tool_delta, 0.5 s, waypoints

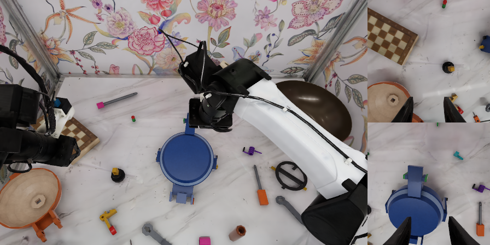R 65 483 347, -4 93 36, 100 5 0, 50. L -284 493 260, 7 91 41, 99 0 -17, 41. Camera 696, 1 81 58, 100 -1 0

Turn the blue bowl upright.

R507464528492495510501 L500500500500500500499
